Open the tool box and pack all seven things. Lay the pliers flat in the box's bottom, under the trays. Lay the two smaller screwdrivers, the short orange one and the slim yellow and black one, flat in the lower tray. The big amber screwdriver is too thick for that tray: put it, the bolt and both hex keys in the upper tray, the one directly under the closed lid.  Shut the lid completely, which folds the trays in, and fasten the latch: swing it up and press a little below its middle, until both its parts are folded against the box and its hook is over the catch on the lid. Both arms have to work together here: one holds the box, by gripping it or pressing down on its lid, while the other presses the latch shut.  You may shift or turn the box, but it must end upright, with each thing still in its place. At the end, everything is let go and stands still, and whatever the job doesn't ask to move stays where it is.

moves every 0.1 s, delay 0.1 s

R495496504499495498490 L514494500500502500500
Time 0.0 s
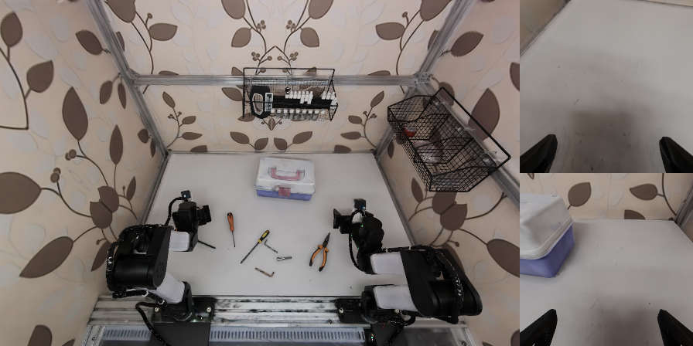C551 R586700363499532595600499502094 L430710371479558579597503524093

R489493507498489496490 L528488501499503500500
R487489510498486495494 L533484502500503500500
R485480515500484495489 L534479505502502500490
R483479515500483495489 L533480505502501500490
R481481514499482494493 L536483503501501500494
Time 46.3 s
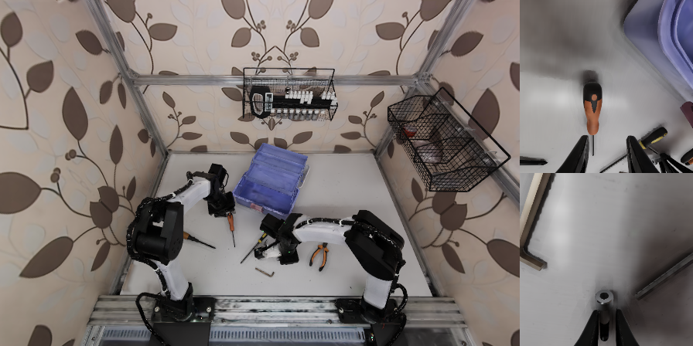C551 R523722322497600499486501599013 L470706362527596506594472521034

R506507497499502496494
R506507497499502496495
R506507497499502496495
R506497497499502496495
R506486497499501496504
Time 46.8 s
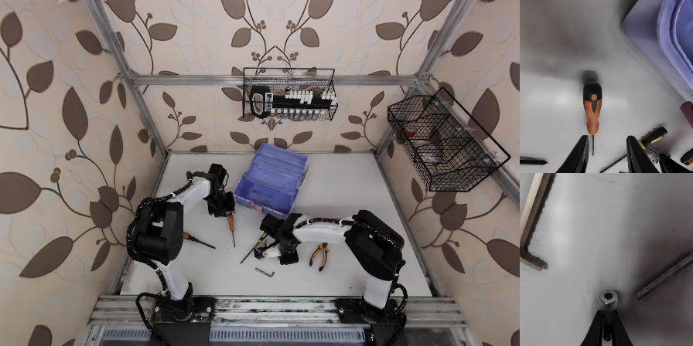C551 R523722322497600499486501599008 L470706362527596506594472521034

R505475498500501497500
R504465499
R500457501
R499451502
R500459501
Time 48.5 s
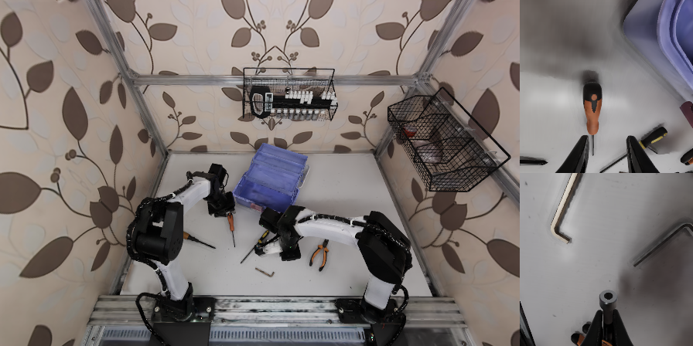C551 R525712321502600496487504599008 L470706362527596506594472521034

R498487502502500502500
R498487502502500502500
R498488502502500502500
R498488502502500503500
R497488502502500503500
R497488502502500503500
R497488502502501503500
R497488502502501503500
R497488502502500503500
R499482516505501503500 L499508502500502500500
R501476530507502502500 L499516503500504500500
R502471542510503502500 L498523504500505500500
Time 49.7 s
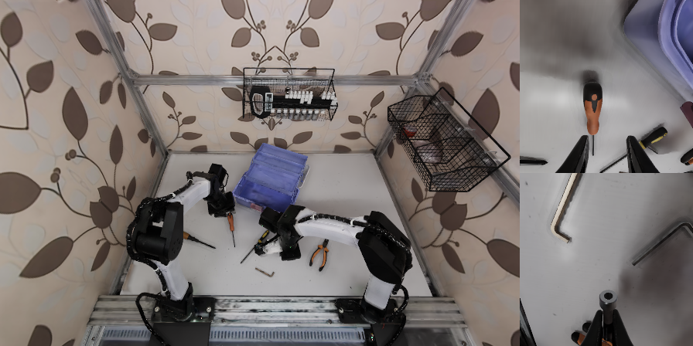C551 R524710322502600497488503599008 L470706362527596506594472521034

R504475538508503502500 L500522505500505500500
R508480536508502500500 L501524504499504500500
R510482535507502498500 L501524504499504500500
R509479542508502498500 L501525503499503500500
R507483536507502498500 L501522503
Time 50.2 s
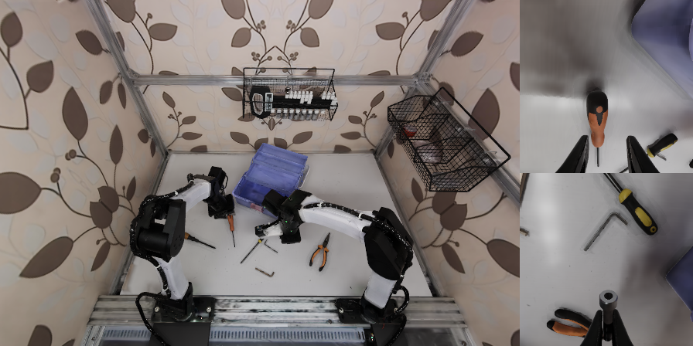C551 R525701338499600509493491599008 L469712363527596505594472518034

R508485536507502498500 L501520502
R510486537506502497500 L501518503
R510483544507502498500 L501519502
R509485538507502498500 L501518502
R509485536507502498500 L501517501
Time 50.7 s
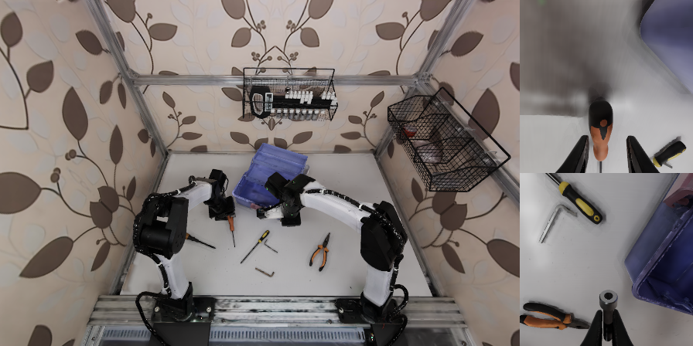C551 R526696351500599516497484599008 L469715363527596505594472517034

R508485537507502498500 L501516502
R508483544508502498500 L501517501
R509486538507502499500 L501517500
R510486538508502498500 L501515500499502500494
R509486539508502498500 L501514500499502500494
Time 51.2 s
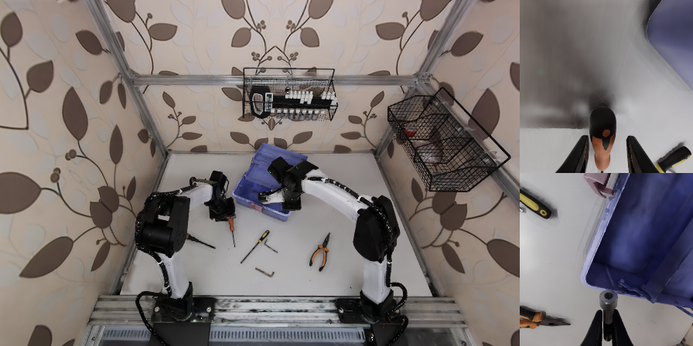C551 R528691365500597524500476597008 L469717363527596505594472517034

R508484546509503498500 L501513501499502500488
R509487538508503499500 L501513501499502500488
R511488538508503498500 L501512500498502500488
R510489540509503498500 L501512500498502500489
R508487546510503499500 L500512500498502500494
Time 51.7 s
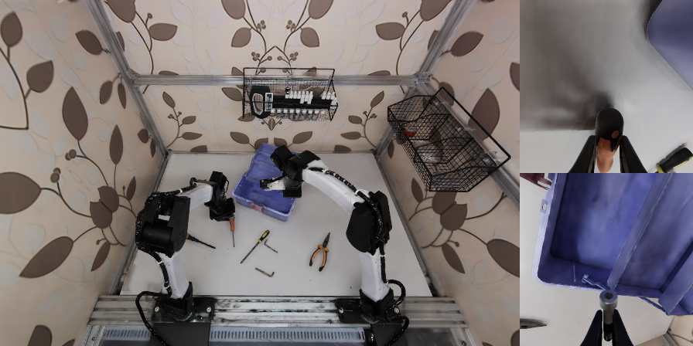C551 R530687378502595531503469595008 L469718363528596506594472517021

R510489550511504499500 L501512500498502500494
R511490551512504500500 L501512500498501500494
R510491547511504500500 L500512500498501500504
R509491547512504500500 L500501500
R508489547513504500500 L501493500
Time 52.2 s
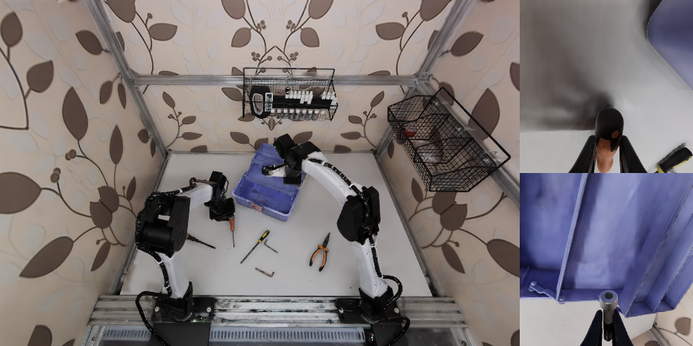C551 R532686394504592540507460591008 L469718363528596506594471517021

R507489544512503500500 L501487500
R507489539511503500500 L501483501
R506493530509503500500 L502479503
R506497521506502499500 L502478503
R505498517505502499500 L502478504
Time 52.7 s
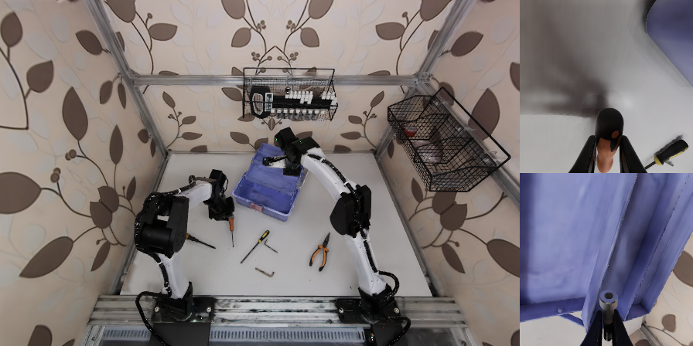C551 R533686405505588547509453588008 L469714362527596503595473518021

R505498517505502500500 L502481504
R506498515504502500500 L502484504
R507497515504502500500 L502485504
R506497515504502500500 L502484504
R506498514504502499500 L502483504
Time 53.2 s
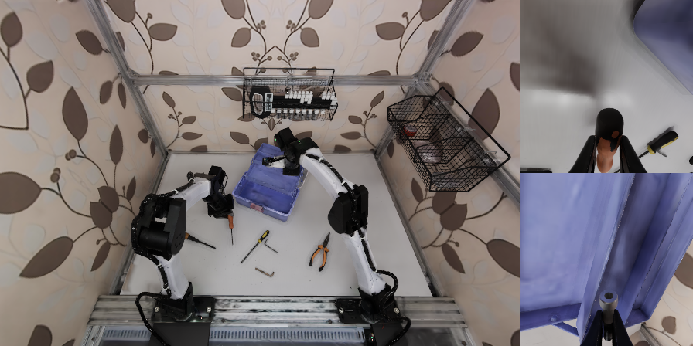C551 R533687408506588547509452587008 L469710362527596502595473518021

R506497511503502499500 L502486505
R506496510503501499500 L502489505
R506495509503501500500 L502492505
R507494509504501500500 L502493505
R507494509504502500500 L502493506
